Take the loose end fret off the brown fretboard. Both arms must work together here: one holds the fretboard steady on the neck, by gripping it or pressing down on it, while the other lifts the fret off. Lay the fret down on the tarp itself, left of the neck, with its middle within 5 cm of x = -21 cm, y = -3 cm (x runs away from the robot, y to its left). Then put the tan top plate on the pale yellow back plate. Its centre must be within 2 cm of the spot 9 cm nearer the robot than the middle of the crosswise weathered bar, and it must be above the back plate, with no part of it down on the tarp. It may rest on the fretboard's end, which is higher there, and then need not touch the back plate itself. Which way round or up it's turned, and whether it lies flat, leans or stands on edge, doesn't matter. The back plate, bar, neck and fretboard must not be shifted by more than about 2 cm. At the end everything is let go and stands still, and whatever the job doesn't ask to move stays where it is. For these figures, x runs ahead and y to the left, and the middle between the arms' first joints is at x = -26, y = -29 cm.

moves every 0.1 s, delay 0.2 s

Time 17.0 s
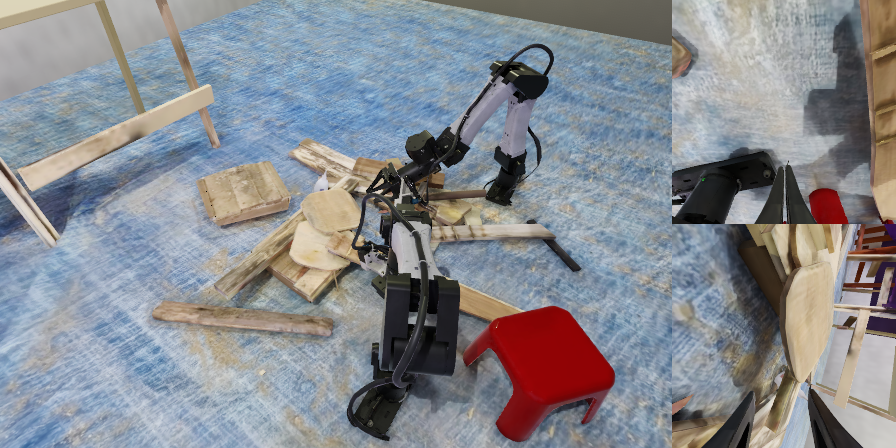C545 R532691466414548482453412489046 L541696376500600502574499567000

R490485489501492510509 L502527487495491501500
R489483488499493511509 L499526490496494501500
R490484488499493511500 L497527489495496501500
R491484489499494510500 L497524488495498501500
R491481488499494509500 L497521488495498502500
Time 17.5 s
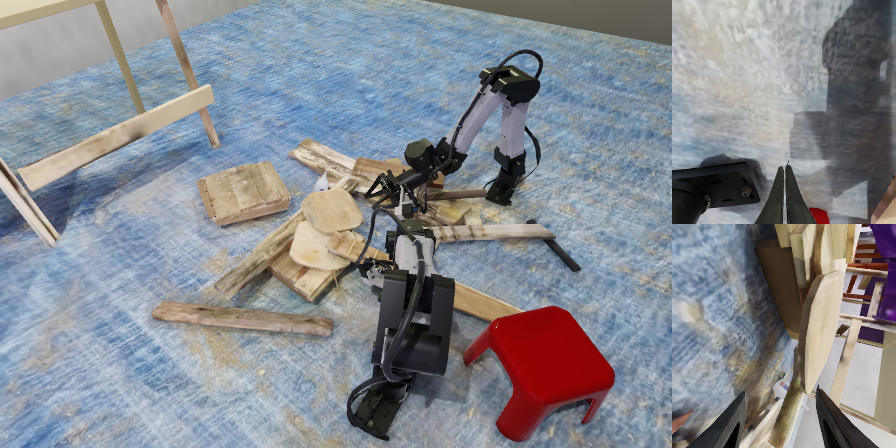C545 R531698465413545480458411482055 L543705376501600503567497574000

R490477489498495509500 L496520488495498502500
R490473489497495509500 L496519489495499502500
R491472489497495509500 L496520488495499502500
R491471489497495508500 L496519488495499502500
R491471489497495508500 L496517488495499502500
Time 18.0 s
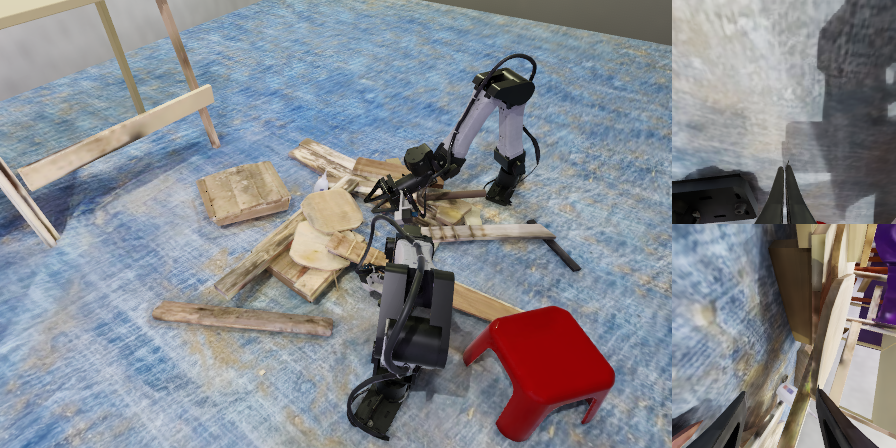C545 R531700465413545479459411481055 L544709376501600502567497575000

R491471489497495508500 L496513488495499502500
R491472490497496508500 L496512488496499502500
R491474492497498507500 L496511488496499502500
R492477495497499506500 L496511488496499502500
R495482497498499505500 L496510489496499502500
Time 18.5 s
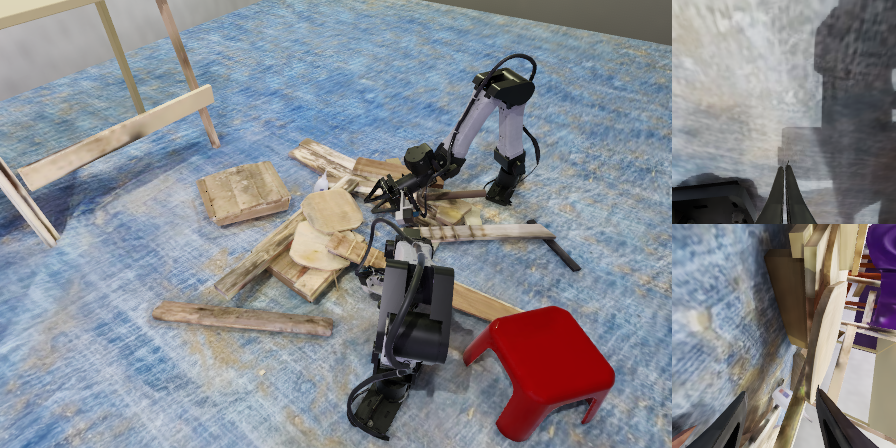C545 R530697463412542475463409480055 L543710375501600501566498575000

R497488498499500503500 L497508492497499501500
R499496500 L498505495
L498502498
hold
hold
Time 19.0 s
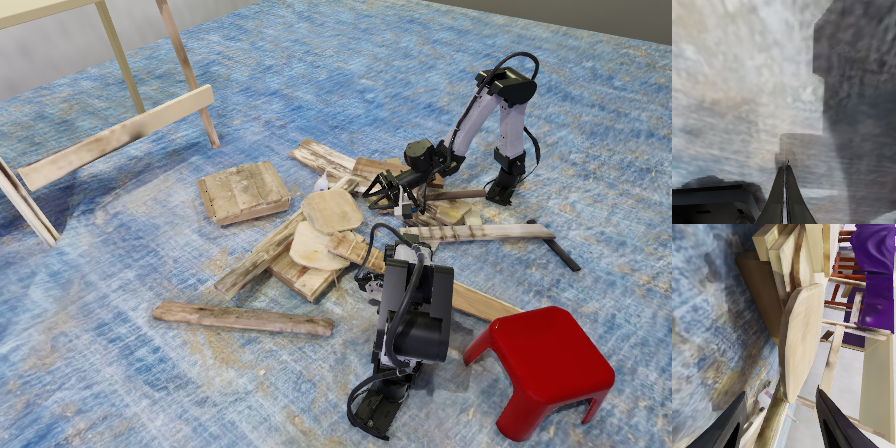C545 R529693462411538474466408481055 L543712373501600498566501575000

hold
L497491501501501502514
L494481502503502503507
L488467509507503505507
L483456520514505507500
L477459527519508510506
L473467525520510514500
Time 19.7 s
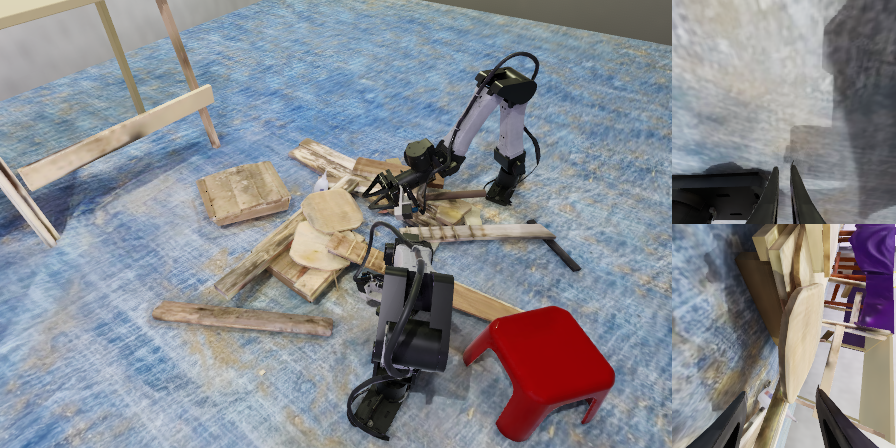C545 R529693462411538474466408481055 L540706371497600499567502575011

L469473523519511516505
L466475522519511517500
L466479523520512518505
L466485519518512519500
L465494516514512520500
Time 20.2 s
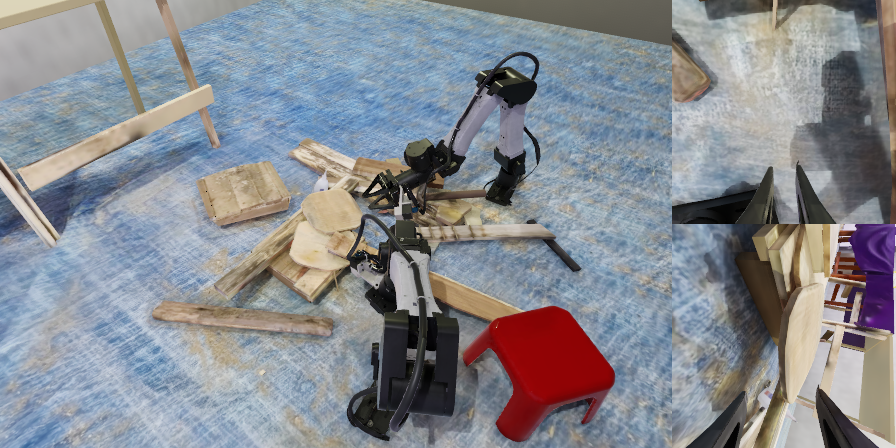C545 R529693462411538474466408481055 L531697381484594529574492567018

L465499517513512520500
L476500510506510515500
L480503507504510514500
L481504512506509513500
L482505511506508512500
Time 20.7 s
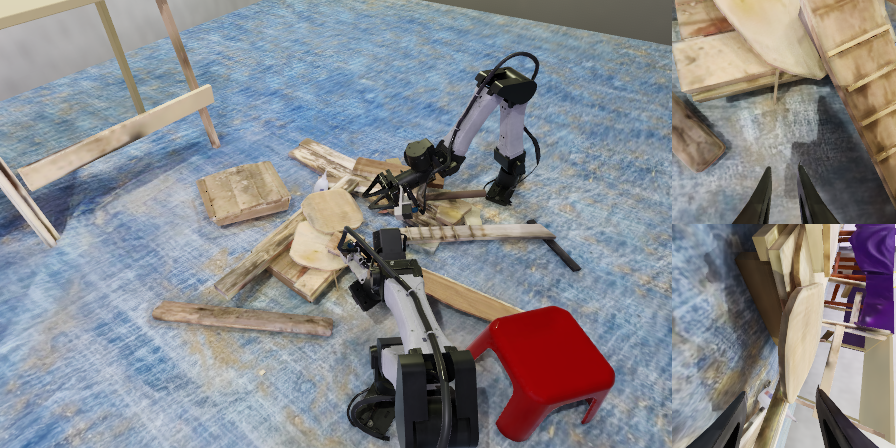C545 R529693462411538474466408481055 L519696390470581551582494558020

L487505507503507510500
L490504506503507508500
L492503506503506506500
L493503505502506505500
L495503506502505504500
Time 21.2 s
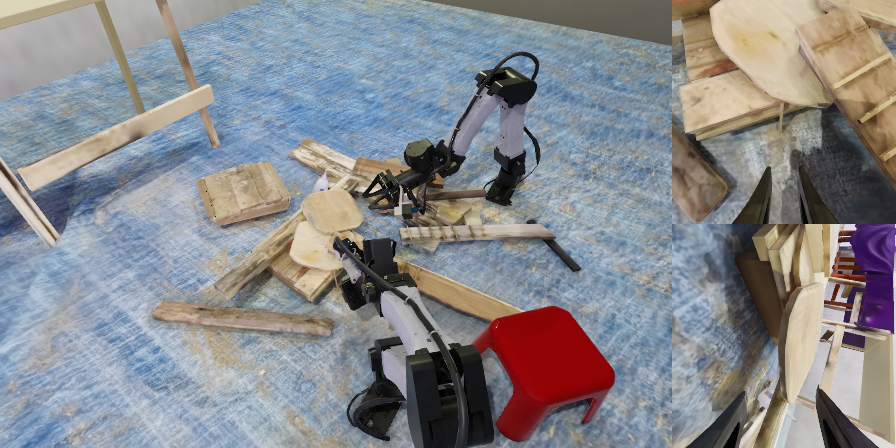C545 R529693462411538474466408481055 L514699393465573559585498553020

L495503506502505504500
L495504505502505504500
L496504504501505504500
L498503502500504503500
L499501501500503502500
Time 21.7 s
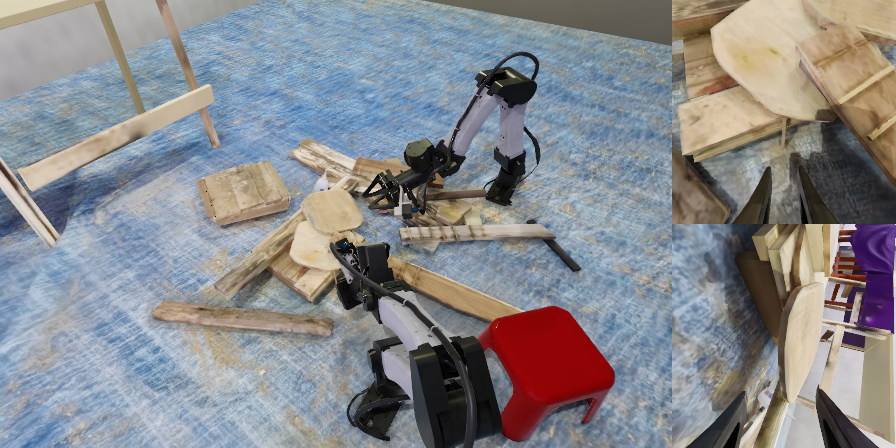C545 R529693462411538474466408481055 L511700396464569563586499550020

hold
hold
hold
hold
hold
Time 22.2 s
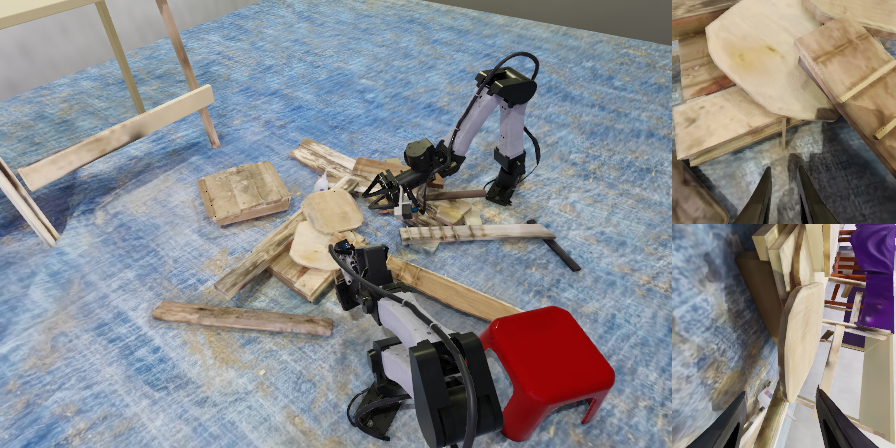C545 R529693462411538474466408481055 L511700396464569563587500549020

hold
hold
L498504504
L495510508
L493517509
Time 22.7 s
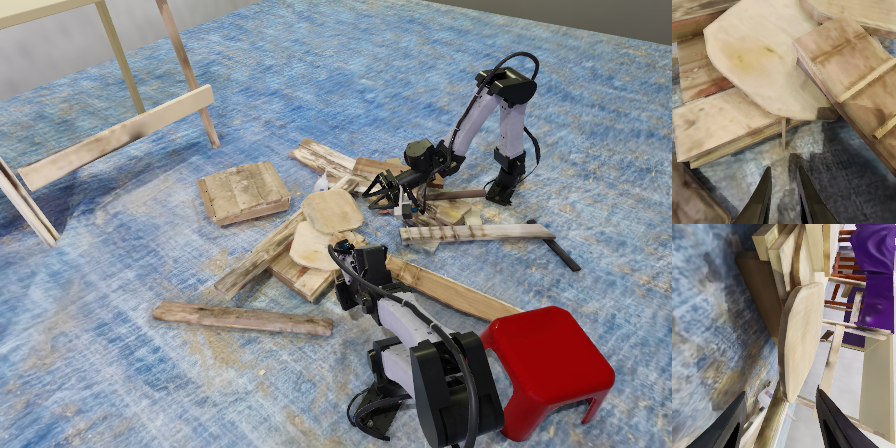C545 R529693462411538474466408481055 L511700397464567565588500548020

L494521506496500499500
L497517504497501499500
L497512504
L498510504
L498509504
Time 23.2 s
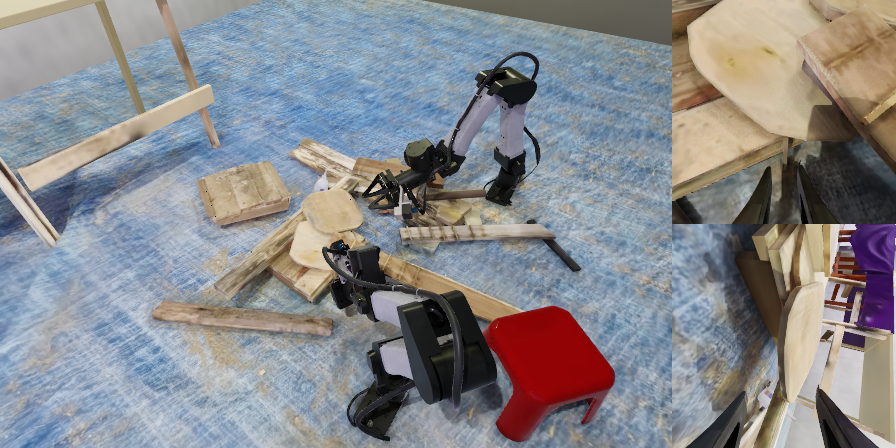C545 R529693462411538474466408481055 L508706401464567565587500549020

L498509504
L498508504
L498508504
L498506502
L499504501
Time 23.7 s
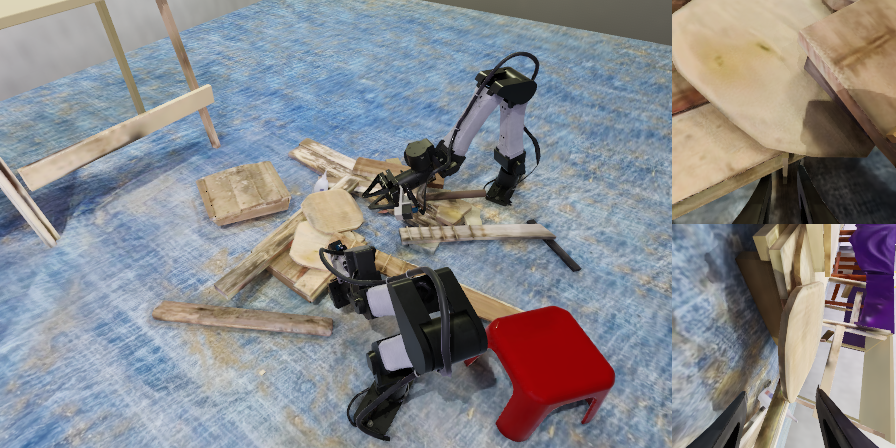C545 R529693462411538474466408481055 L507709403464568565588500548020

hold
hold
hold
L500501501499500500481
L500500501499500500481
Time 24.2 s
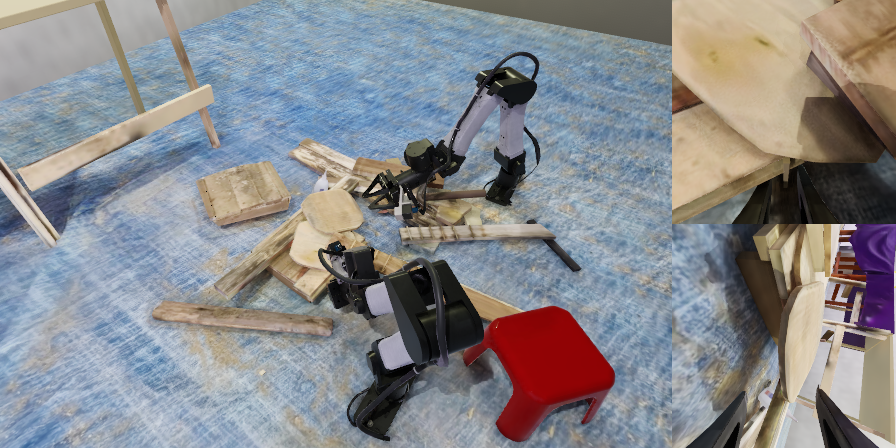C545 R529693462411538474466408481055 L507709403465568564588501548012

hold
L500499501
L500498502
L500498502
L501497499
L502495496
L503493494
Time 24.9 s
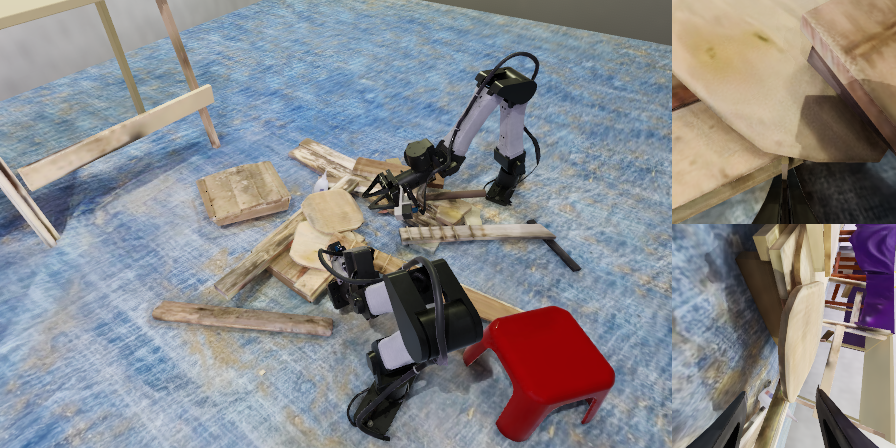C545 R529693462411538474466408481055 L507710403465569563588501548002

L504491494
L505485493501498499499
L506481490499497498499
L505473493500496498499
L503466498502495499499
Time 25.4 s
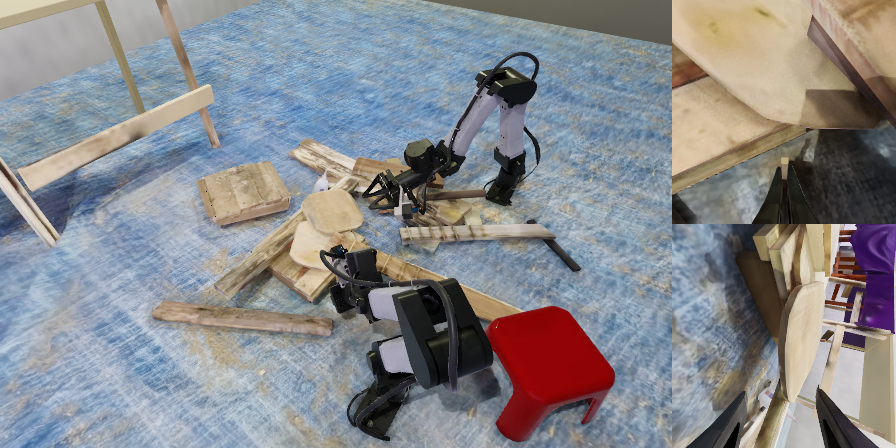C545 R529693462411538474466408481055 L510709395467576557588502548002

L500471503504495500499
L498478507506496501499
L497486506505497501499
L498489505504497500499
L498489506504498500499
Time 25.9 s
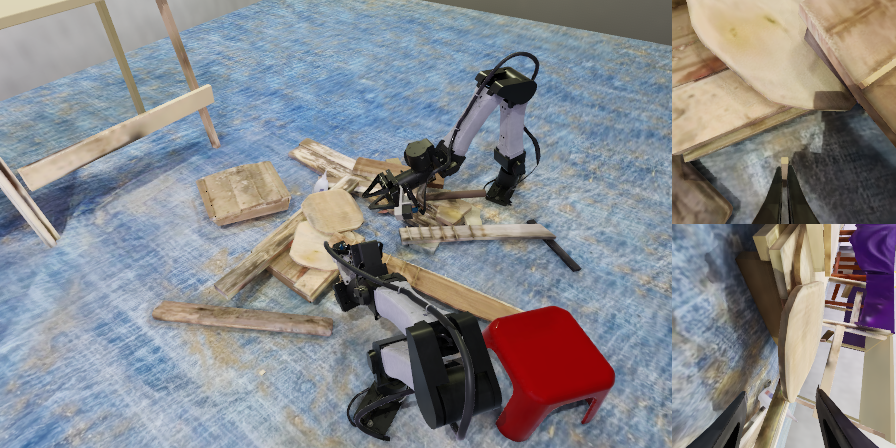C545 R529693462411538474466408481055 L511704394467577555587502550002

L497488506505498501499
L498490505504498501499
L499494503
L499497502
hold
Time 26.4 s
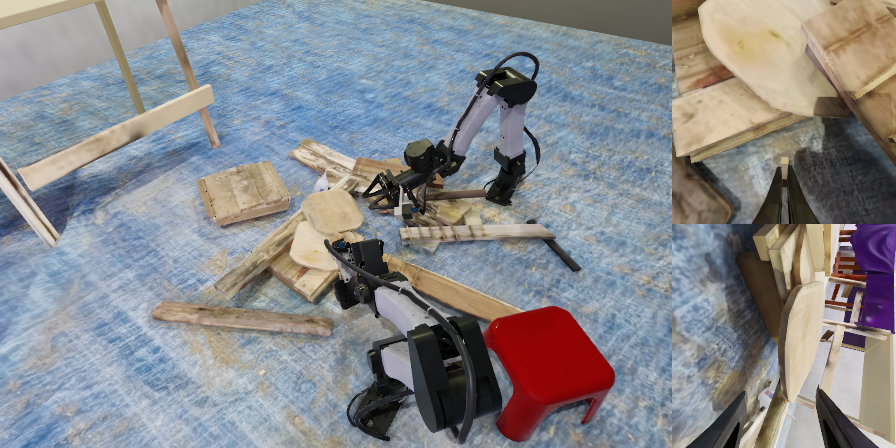C545 R529693462411538474466408481055 L511701395465575557586501551002

hold
hold
L507497495495498496499
L513496490491496491499
L518493487488493488499
L519493486487491486499
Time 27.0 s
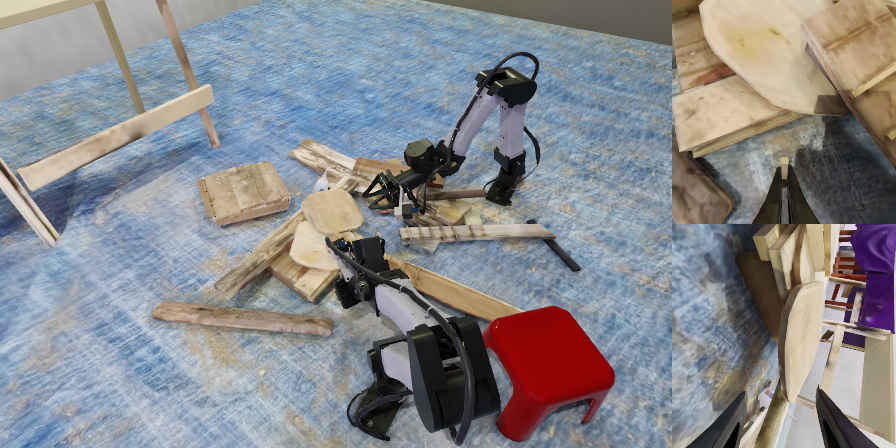C545 R529693462411538474466408481055 L514700392469581549585501553002

L521495485486490485499
L521496486487490485499
L524499486486490484499
L527501485486490483499
L531504484485490482499
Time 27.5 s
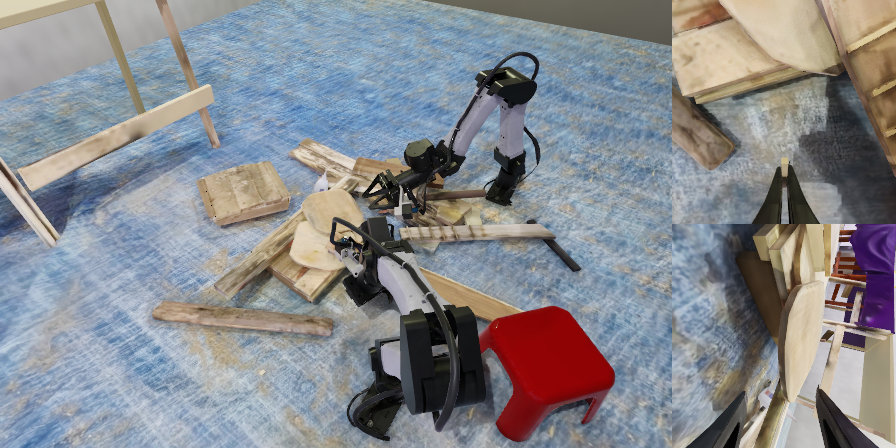C545 R529693462411538474466408481055 L520697386478593529579500561002

L534506483485490482499
L536508482484489482499
L537510482484489482499
L537511481483489481499
L538511480483489481499
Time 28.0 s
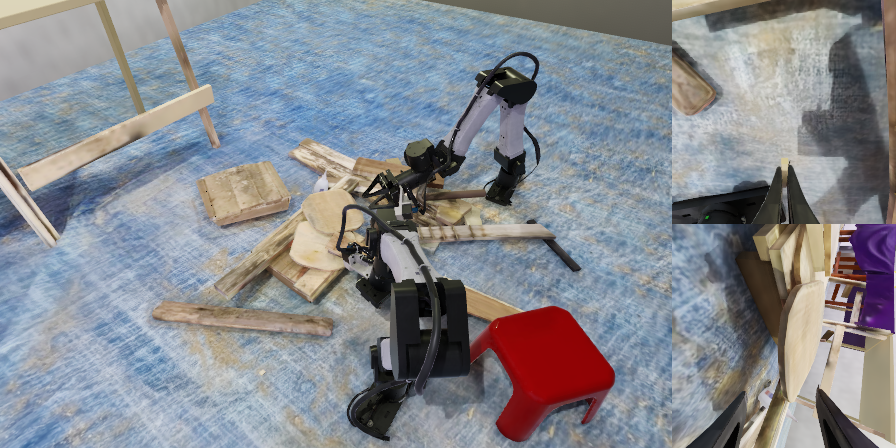C545 R529693462411538474466408481055 L532698379495600506572500569002

L528507485487492486499
L523512488490493488499
L519516489491494490499
L517517487491496492499
L513520484491497493499
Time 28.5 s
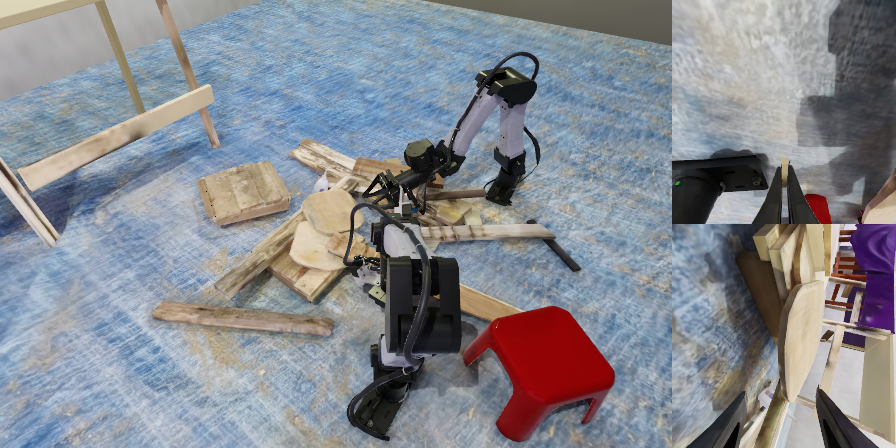C545 R529693462411538474466408481055 L541702376511599493565499576002

L510522482492498495499
L507522482492498496499
L506520482492499497499
L505516482492499497499
L505516482492500497499
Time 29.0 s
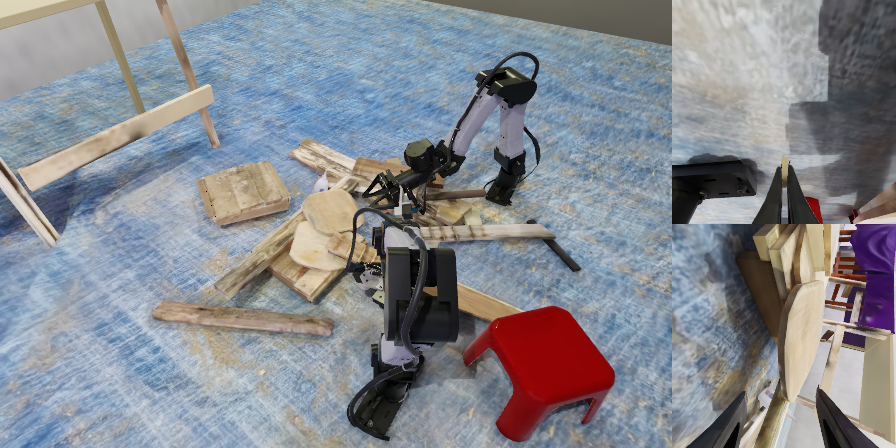C545 R529693462411538474466408481055 L543706376514599492563498577002

L504517483493500497499
L504518483493500498499
L504516482493500498499
L503513482493500498499
L503512482493500498499
